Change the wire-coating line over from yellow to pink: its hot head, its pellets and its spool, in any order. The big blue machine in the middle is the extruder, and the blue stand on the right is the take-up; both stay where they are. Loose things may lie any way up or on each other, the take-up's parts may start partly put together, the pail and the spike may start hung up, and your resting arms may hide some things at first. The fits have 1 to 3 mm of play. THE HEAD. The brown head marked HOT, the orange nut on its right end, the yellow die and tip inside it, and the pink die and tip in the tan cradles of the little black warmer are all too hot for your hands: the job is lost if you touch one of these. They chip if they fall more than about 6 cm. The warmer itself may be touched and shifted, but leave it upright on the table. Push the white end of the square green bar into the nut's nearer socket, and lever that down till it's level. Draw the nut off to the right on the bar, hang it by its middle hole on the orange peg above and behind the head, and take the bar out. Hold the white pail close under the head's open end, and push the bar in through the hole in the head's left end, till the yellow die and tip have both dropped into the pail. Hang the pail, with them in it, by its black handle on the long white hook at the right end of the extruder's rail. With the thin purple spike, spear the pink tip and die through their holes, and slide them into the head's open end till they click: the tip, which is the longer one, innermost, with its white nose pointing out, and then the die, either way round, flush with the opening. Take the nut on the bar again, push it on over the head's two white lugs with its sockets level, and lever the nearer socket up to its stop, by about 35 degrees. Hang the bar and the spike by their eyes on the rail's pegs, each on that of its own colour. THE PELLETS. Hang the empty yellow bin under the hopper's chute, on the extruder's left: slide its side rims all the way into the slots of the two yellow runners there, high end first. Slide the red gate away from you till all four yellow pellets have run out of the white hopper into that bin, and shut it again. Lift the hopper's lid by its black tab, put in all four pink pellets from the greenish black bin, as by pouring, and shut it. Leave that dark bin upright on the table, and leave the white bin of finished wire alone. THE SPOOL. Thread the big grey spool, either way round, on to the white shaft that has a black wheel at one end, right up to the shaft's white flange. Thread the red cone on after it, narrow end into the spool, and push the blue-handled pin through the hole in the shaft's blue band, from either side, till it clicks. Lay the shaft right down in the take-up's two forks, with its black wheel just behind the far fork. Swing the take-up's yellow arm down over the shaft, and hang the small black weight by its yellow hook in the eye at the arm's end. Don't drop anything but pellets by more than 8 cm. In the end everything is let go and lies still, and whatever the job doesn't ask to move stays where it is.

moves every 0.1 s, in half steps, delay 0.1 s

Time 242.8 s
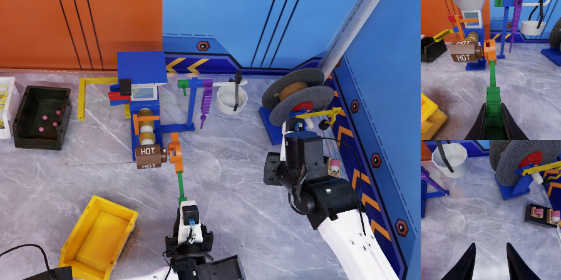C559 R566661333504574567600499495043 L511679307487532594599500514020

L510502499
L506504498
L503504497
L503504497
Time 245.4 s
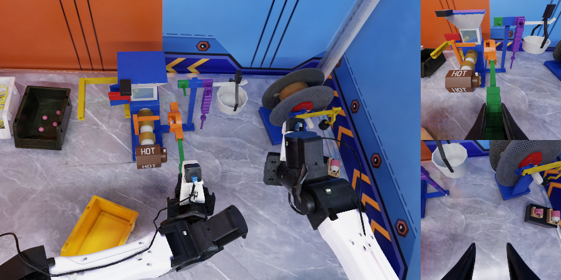C559 R566661333504574567600499495043 L509667324485534593599503515020

L488458505502502493490
L486462499503502492490
L483466496503502492490
L478474496503502492490
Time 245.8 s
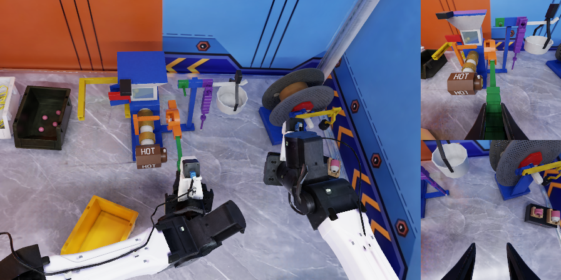C559 R566661333504574567600499495043 L508665325485534593599503515020

L479480497502502493490
L486480499502502493490
L493476501503502492490
L494474500505502490490
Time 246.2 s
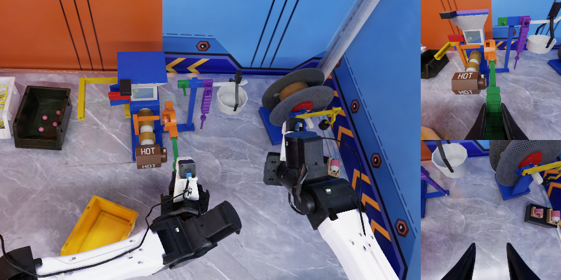C559 R566661333504574567600499495043 L506666324485535592599504515020

L494474500505502490490
L494474500505502490490
L496474501503500492490
L498482501503500495490
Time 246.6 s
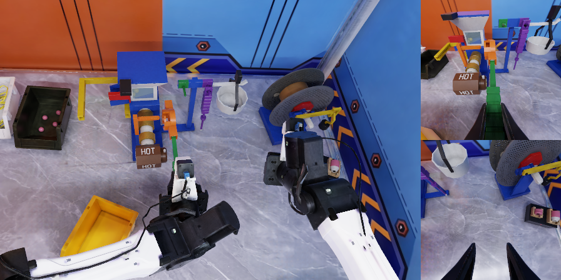C559 R566661333504574567600499495043 L505663324486534593599501514020

L500494503
hold
hold
hold
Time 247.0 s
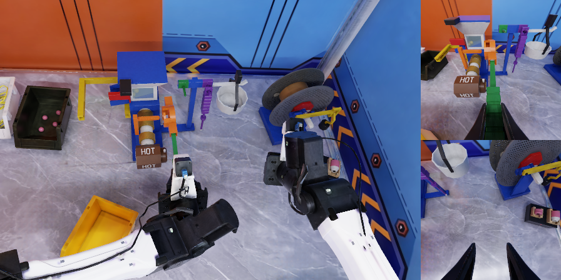C559 R566661333504574567600499495043 L505662324486534593599500514020

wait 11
L492506497498500504490
L486508493495500507490
L481510490494500511490
L482506492495500510490
L479502491497500505490
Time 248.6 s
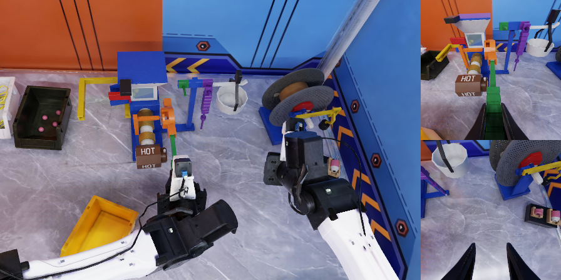C559 R566661333504574567600499495043 L504664324485535593599503514020

L478496493
L479486494500500497490
L483474496503500492490
L489476496503500492490
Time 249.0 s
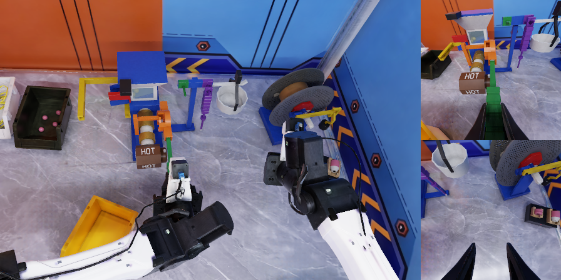C559 R566661333504574567600499495043 L502665323485536592599505514020

L493480498505500493490
L496486498
L496490498
L496488498
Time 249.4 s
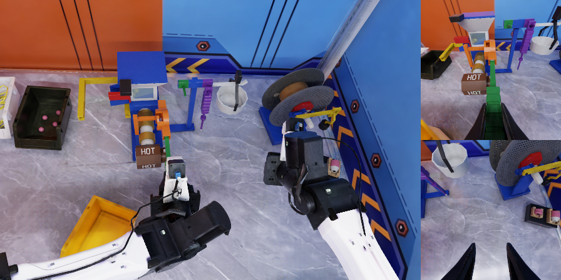C559 R566661333504574567600499495043 L501664323485535592599504514020

L497486500
L499484498
L499490498
L500496500
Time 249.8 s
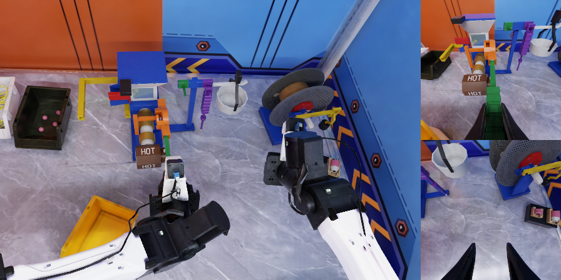C559 R566661333504574567600499495043 L501662323486535593599501514020

hold
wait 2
L494500500
L490500498
L483500496
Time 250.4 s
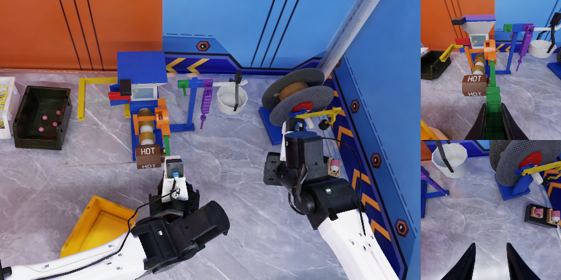C559 R566661333504574567600499495043 L500663322486535593599502514020

L482496497
L484492500
L484492500
L484496500
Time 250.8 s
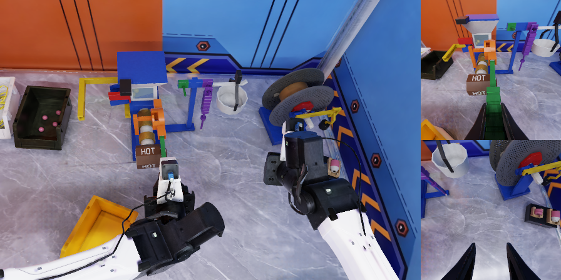C559 R566661333504574567600499495043 L498662322486534593599502514020

L486498499
L486498499
L486498499
L486500499
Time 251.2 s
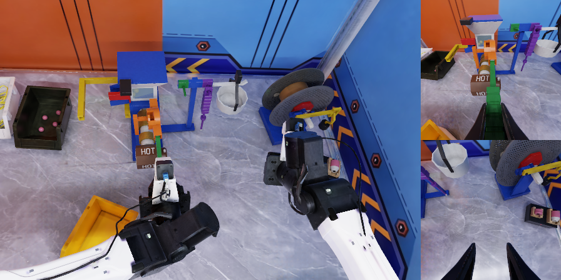C559 R566661333504574567600499495043 L496662322486534593599502515020

L486498499
L486498499
L486500499
L486502499
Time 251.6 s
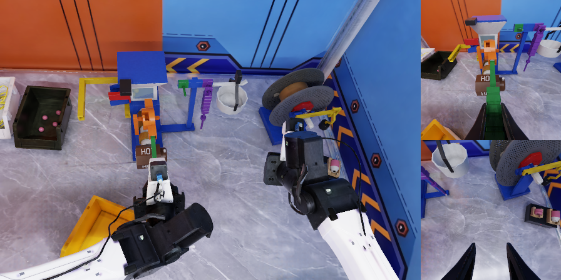C559 R566661333504574567600499495043 L493662321485534593599502515020

L489504499
L493504501
hold
L503502500
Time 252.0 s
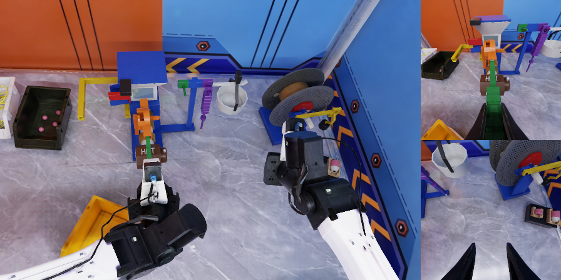C559 R566661333504574567600499495043 L490662321485534593599502515020

L504504502
L503504500
L503502500
L506502482498502501490
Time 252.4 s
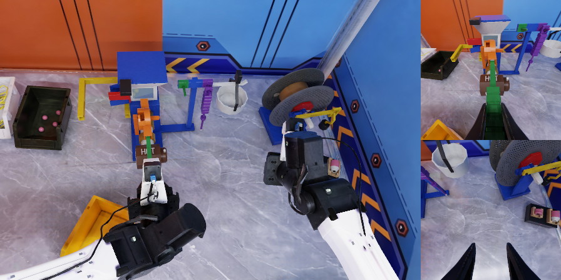C559 R566661333504574567600499495043 L491662321486534593599502515020

L508500467
L505500466
L504496465
L498492467
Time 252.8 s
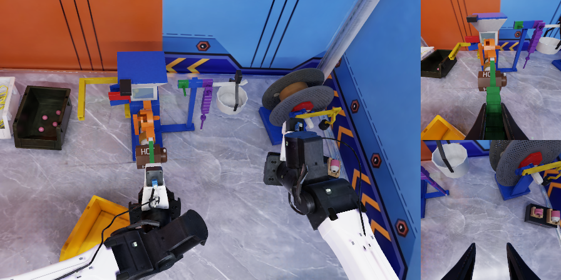C559 R566661333504574567600499495043 L492663317488535593599501512020

L495492476503494503490
L496488477504494502490
L496484480506494500490
L499480480506494500490
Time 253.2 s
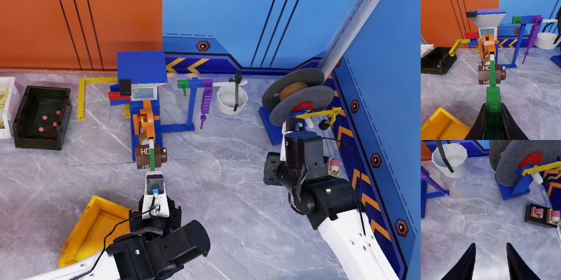C559 R566661333504574567600499495043 L493664314488537592599502512020

L499482480506494500490
L497482481506494500490
L496486480506494500490
L496486483504494502490
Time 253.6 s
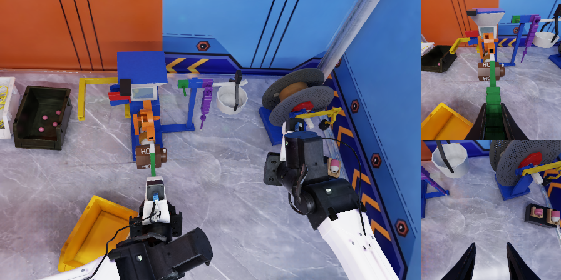C559 R566661333504574567600499495043 L493664311489537592599501512020

L495484488505494503490
L495482494507494502490
L495484497507494502490
L496484498505494503490
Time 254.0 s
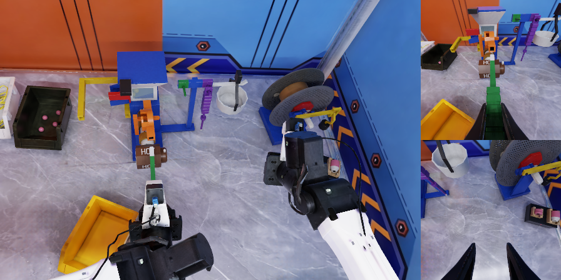C559 R566661333504574567600499495043 L493664310488538592599501512020

L496484498507494505490
L496484498507496505490
L496490498507496505490
L497496500504498505490
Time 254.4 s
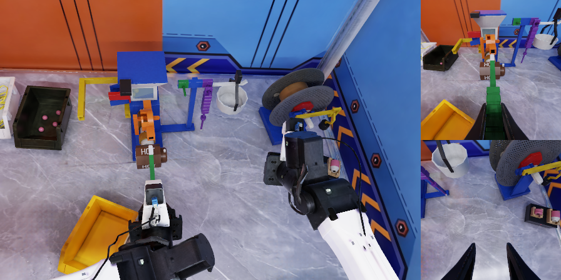C559 R566661333504574567600499495043 L493663309487536593599501514020

hold
hold
hold
L503504500
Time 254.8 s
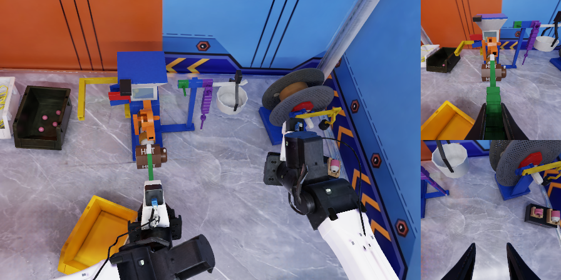C559 R566661333504574567600499495043 L492662309486534593599501515020

L503506500
L503506500
L503506500
L503504500
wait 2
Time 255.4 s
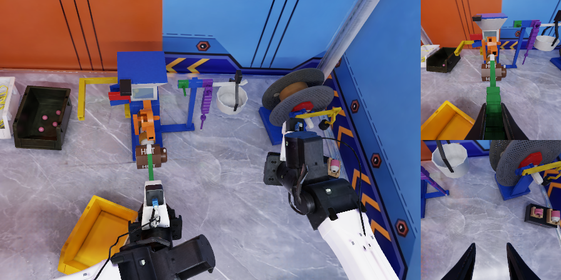C559 R566661333504574567600499495043 L493662309486534593599502514020

hold
R484486522506496500500 L488504492502506506490
R469470543510492502500 L473508484508514512490
R454456563515488503500 L456512477510518518490
R458458558515490503500 L462498483510514512490
R459454559515490503500 L470482489513516509490
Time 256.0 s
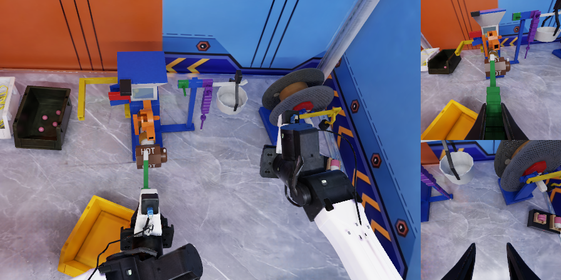C559 R561658340502572570600499498043 L487666306490532594599511507020

R458454565514490501500 L470484489516520510490
R460454567514490501500 L463494487515522514490
R458454571514488501500 L461488494516524515490
R457452572514488501500 L464482502517524514490
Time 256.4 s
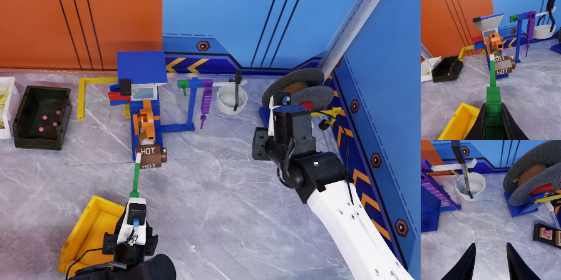C559 R557653348499568573600499502043 L481666304496525597598519499020

R457454566514488501500 L469484503516524513490
R454454569514486501500 L471486506516528513490
R452456570514486501500 L475486508516532513490
R458458565513488502500 L481488506515532511490
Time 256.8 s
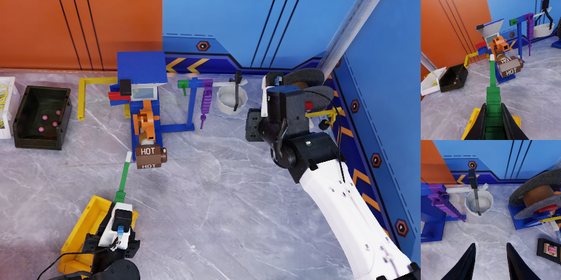C559 R551647359496564576600499506043 L472667305501519598595530493020

R457460569511488501500 L485484507516536513490
R457460572511486501500 L488484508517540514490
R461464562508488501500 L492488507516538513490
R463472564508488501500 L495488507517540514490
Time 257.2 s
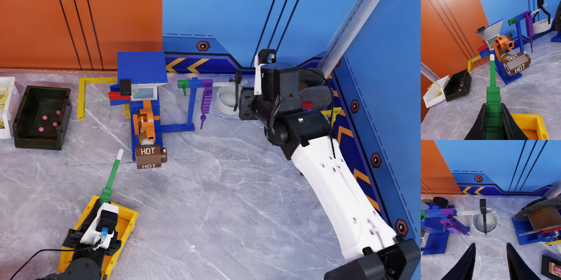C559 R547641370493560580600499510043 L464667307508515599591540486020

R464472568507488499500 L499488508519544516490
R467476563507488499500 L500488506518542511490
R476488539502490499500 L501484504520548514490
R486502512499494498500 L504484505522554516490
